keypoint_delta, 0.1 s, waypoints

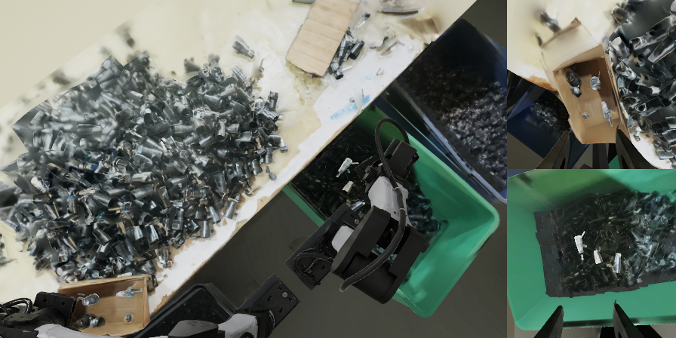R 322 1011 195, 18 95 27, 56 13 -82, 43. L -381 793 -130, -21 98 3, 19 2 98, 42. Camera 993, 0 98 21, 100 0 0

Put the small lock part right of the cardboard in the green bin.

R500493502500499505504500497 L500500498499499500500501509
